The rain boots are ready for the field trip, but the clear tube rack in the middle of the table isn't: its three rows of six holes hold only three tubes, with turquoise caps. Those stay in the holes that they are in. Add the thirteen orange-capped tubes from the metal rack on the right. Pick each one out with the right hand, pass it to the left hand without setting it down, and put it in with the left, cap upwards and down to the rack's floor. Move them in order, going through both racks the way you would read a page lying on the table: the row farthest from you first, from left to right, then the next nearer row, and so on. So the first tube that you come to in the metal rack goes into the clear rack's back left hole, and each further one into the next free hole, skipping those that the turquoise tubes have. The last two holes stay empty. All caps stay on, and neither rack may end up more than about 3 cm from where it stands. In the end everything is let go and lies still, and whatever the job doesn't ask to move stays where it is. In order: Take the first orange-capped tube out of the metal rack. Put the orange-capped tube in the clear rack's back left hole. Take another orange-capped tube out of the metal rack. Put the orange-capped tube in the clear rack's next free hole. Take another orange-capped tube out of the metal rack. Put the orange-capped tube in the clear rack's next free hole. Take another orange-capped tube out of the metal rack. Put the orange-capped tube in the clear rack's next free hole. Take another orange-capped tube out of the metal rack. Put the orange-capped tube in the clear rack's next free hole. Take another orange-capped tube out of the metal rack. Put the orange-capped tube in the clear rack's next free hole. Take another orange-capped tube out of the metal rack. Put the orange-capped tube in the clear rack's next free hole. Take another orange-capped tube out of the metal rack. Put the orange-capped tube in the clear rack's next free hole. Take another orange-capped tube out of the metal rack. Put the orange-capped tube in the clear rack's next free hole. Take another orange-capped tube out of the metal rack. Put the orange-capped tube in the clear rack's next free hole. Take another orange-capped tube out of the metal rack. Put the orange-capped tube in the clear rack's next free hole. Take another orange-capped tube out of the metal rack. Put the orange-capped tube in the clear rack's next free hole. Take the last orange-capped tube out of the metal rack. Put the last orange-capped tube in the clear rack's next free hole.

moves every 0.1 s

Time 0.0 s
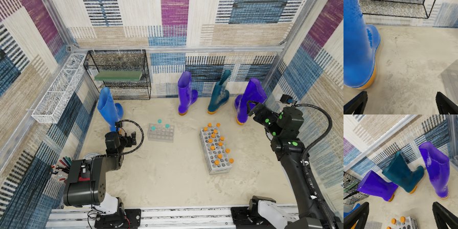C552 R593639376487524596584554498092 L435701380507543590600492496093

R493504501498495497495 L502484499500501500495
R486508503496490494495 L504467498500502500495
R476514505493482489490 L508442497500504501490
R469516506492476485490 L510424498501506501490
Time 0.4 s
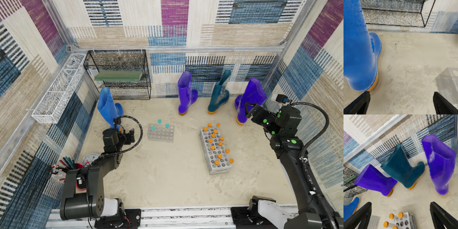C552 R590644377480531593587550502083 L436688380507540591600493495083

R463514505493472483490 L518426493498509501490
R461513503494470482490 L523438486493510501490
R461515502495469481490 L542461477489515502490
R462516502495468481490 L556475471488518502490
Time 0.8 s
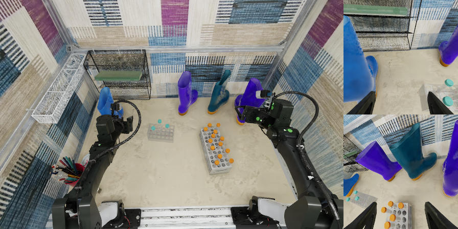C552 R580649380462543582590536522068 L444663379516537591599494485069

R462517501496468481490 L567487466489520503490
R462517500497468481490 L569489466491520504490
R463517499498467482490 L567486467493519504490
R464517498499467482490 L564481469496518505490
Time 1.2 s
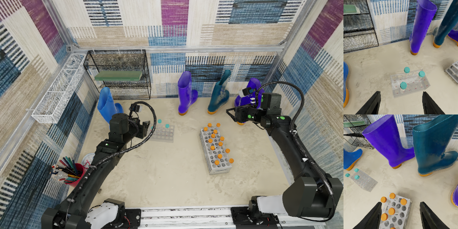C552 R569655383449555566585522547053 L469659368538545581592494461054

R466517498499467482490 L562478470497517505490
R465518497499467483490 L561477471498516505490
R466521496500467483490 L561478472498516505490
R467524495500467484490 L561481474498515505490
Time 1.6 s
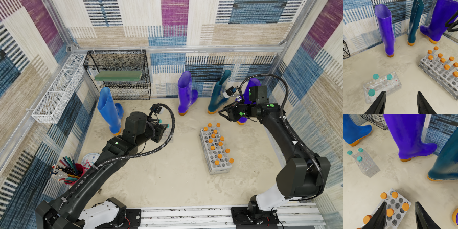C552 R559661385442565549570508571039 L492650358554546570580497440040

R472529494500471486491 L551486478498513504490
R476531494500475489495 L541488482498510504493
R484527493500482493500 L526490489499506503500
R490521494500488496500 L517492493499503502500
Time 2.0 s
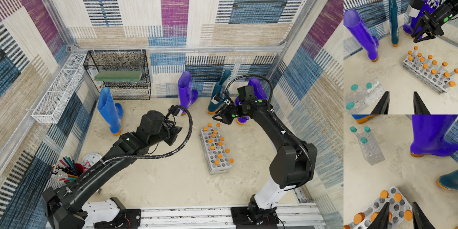C552 R553670385441572537553501585032 L507647352562549562571499430032

R494511495500493499500 L508495496
R495508495499495500500 L502496498
R495506496498497500500 L499496500
R495505496498497501500 L499496501
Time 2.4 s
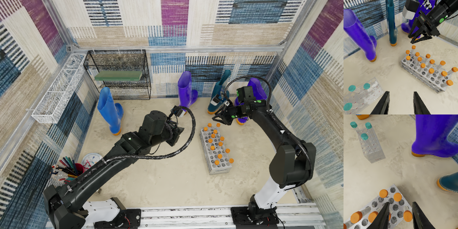C552 R553671385441572536551499586032 L508647351562550561571499429032

R495505496498497501500 L499495501
R495505496498497501500 L499495501
R496505496498498501500 L500496500
R496504497498498501500 L500498500
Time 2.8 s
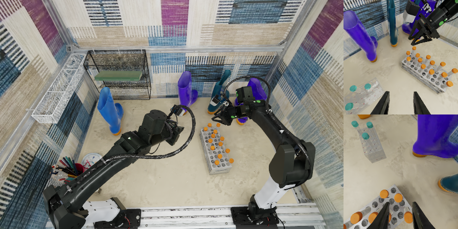C552 R552672384440572535550499587032 L508646351561549562571499430032

R498503497
R499501498
hold
hold
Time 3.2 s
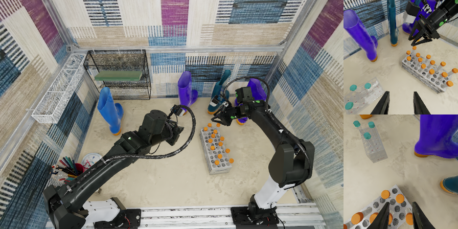C552 R551673384439572533549500587032 L508646351561550562572499430032

hold
hold
hold
hold
R499510502502500500500
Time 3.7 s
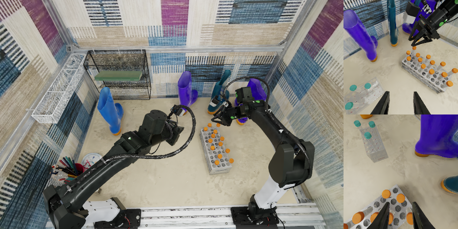C552 R551673384439572533549501587032 L508646351561550562571499430032

R498520503504500500500
R498518504504500500500
R495510506504500500500
R494501510505501500500
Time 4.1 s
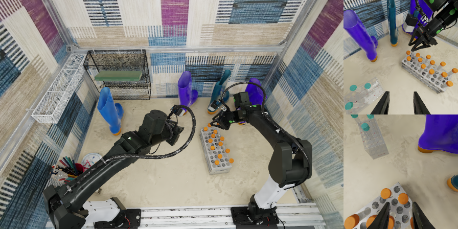C552 R550680383439573532548502588032 L508646351561550562571499430032

R493505509504501500500
R495511507
R498513507
R500513507
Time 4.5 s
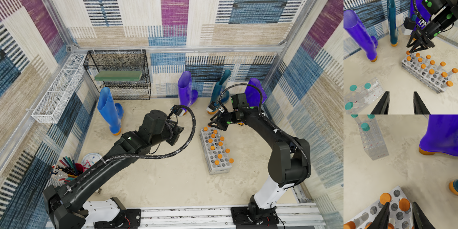C552 R549682383438572532547501588032 L508646351561550562571499430032

R500511507
R500510507
R500507507
R501508506
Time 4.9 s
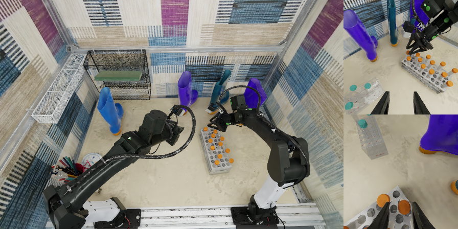C552 R548685384438572532547501588032 L508646351561550562571499430032

R501509506
R501510505
R501509504
R502506505
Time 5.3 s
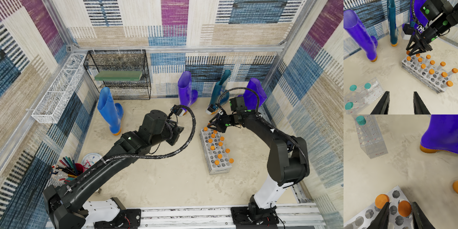C552 R548687383438572532547501588032 L508646351561550562571499430032

R502504505
R502502506
R502502505
R502503505
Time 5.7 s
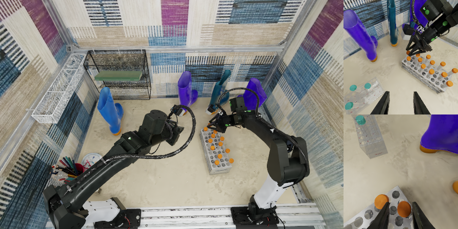C552 R548687384438571533547500588032 L508646351561550562571499430032

R502503505
R502503504
R501502503
hold
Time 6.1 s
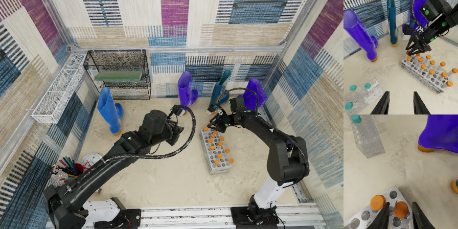C552 R549688385439572534549499587032 L508646351561550562571499430032

hold
hold
hold
R500500499499499500494 L500498500501500500508
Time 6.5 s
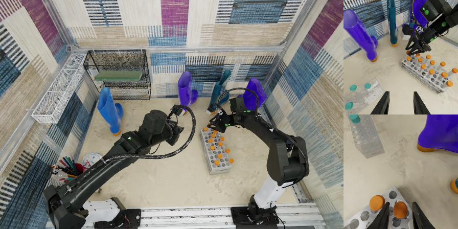C552 R549688385440572535549499587031 L508646351561550562571499430033

R500500499499499500494 L501497501501500499508
R500500499499499500488 L502500502504500497506
R500498499500499500488 L503502504506500495500
R500497499500499500488 L504509504508500493500
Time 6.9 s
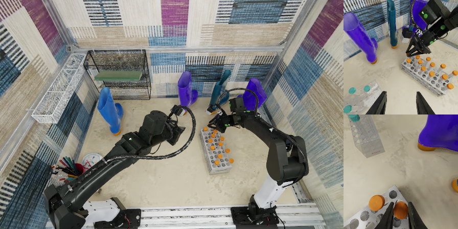C552 R549689385440572534549500587020 L509647352562547563571499430039

R500497499499499500489 L503513504510500491500
R500490497499500500494 L503510504511500490500
R501482497498500500494 L503506504513500488500
R501465497498500500494 L503502505514500487500
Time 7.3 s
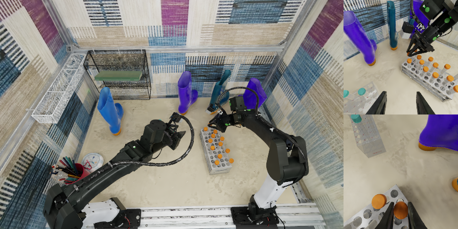C552 R549686384440573532549501587020 L510655353565539566571499430039

R501450496498500500504 L503503505514500487500
R502436494 L503502505515499487500
R503430491 L503501505515500487500
R501423490 L502503505514499487500
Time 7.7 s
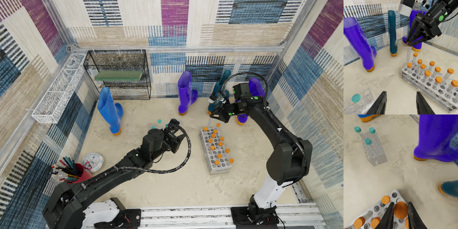C552 R548665386440572534549499587020 L511660354568526569572499430039

R499422489498502500500 L503505505514500487500
R478448479497503500500 L502508505513499488500
R457478466495503500500 L501509504513499488500
R441506454493503500500 L500507503512499489500
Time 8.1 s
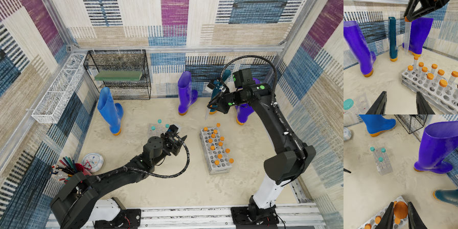C552 R538648380439571533547499589020 L512667355569514571572499430039

R439508453497504500500 L499505502511500490500
R451499464502506501500 L498502501509500492500
R460491476505507502500 L498501500507500494500
R474490489506507503500 L503500504505500496500
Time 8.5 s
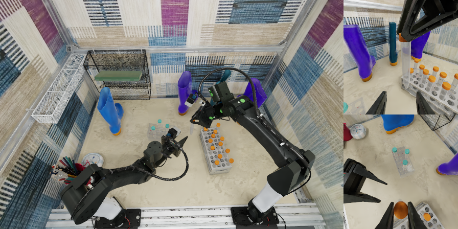C552 R519652365439575528544502590020 L513670356570505572572499430039

R484492494505506503500 L507501508503500498500
R494491500504505503500 L507502509
R499488503505505503500 L506497509
R501487504505504503500 L502494506
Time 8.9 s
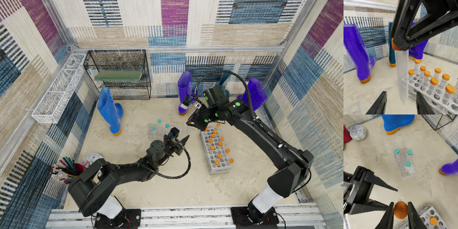C552 R516654364440575529546502589020 L516671359570504572572499430039

R501487503505503503500 L500496503
R501487502505503503500 L499498501
R501487502505502503500
R501489501504502503500
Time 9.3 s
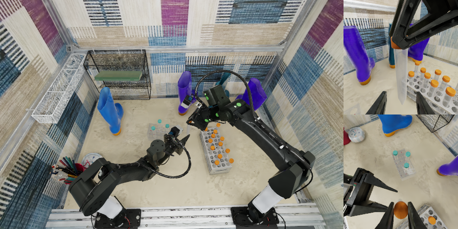C552 R516652364440573532547501588020 L516670359570504572572499430039

R501492501503501502500
R500498501
hold
R500503500
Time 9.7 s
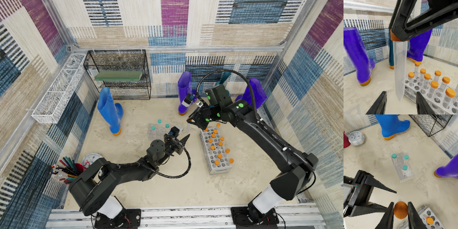C552 R517650364439571534548499588020 L516670359570503572572499430039

R500502500
L500502500
hold
L500502500
hold
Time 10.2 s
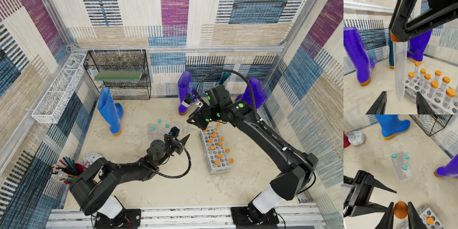C552 R517650364439572534548499588020 L516670359570503572572500430039

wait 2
L503501504
L506501508
L509500512
L510497514
L507495511
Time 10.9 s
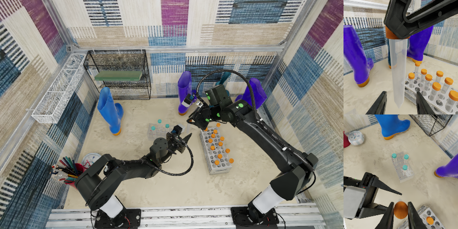C552 R517650364439572534548499588020 L519671362570504571571500430039

L505495509
L501496506
L500496505
L499497503
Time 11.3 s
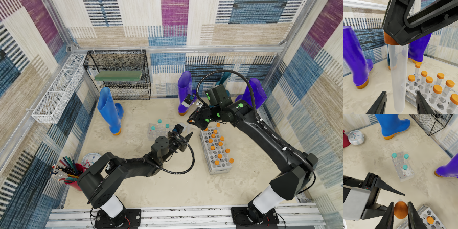C552 R517650364439572534548500588020 L520671363570503571571500430039

L499497503
L499497503
L499497503
L499497503
L499498502
hold
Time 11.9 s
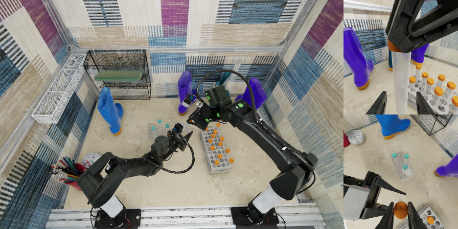C552 R517651364439572534548500588020 L520670364570503571571500430039

hold
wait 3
L500501500500500500494
L500501500500500500494
L500501500500500500488
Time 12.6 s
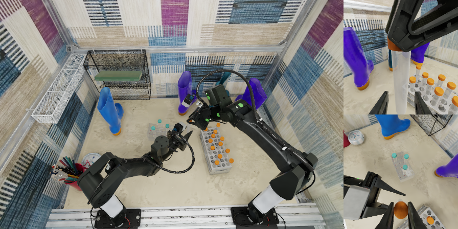C552 R517650364439572534548500588020 L520670364570503571571500430033

L500501500500500500488
L500501500500500500488
L500501500500500500488
L500500500500500500488
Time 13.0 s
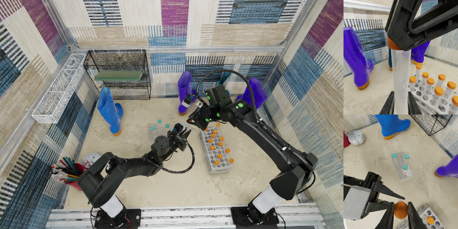C552 R517650364439572534548500588020 L520670364570503571571500430016

L500500500500500500491
L500500500500500500492
L500500500500500500495
L500500500500500500495
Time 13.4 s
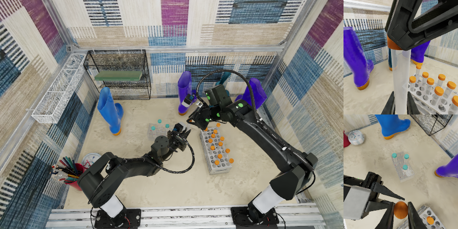C552 R517650364439572534548500588020 L520670364570503571571500430014

L500500500500500500504
hold
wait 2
R499499501501500501515
R498497502502500502515
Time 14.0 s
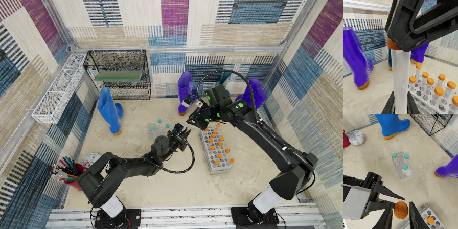C552 R516650364439572534548500588028 L520670364570503571571500430014

R496495503505500507511
R496493505508500512500
R498496502511500518500
R501491500514500524500
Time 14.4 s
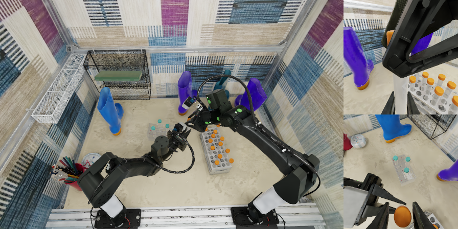C552 R516654364433565535547501588034 L520670364570503571571500430014

R501487501517500527500
R498483503520500529500
R495486505518500526500
R496490505516501523500
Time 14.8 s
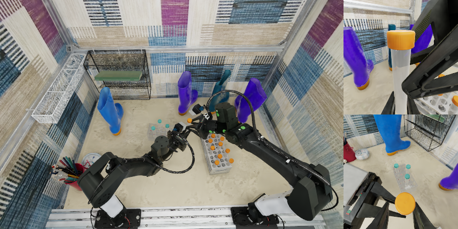C552 R517658363421546542547501588034 L520670364570503571571500430014

R497492505513501518500
R498495504510501514500
R500494502508501509500
R502496501505501506500
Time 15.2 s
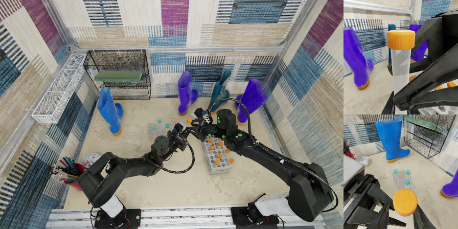C552 R515660364417535544547500588034 L520670364570503571571500430014

R503496500503502504500
R503498500502502503500
R503498500
R504498500
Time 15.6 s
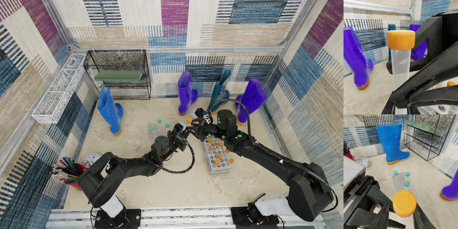C552 R515660364417532545547500588034 L520670364570503571571500430014

R504499499
R504500499
R504498499
R503495500
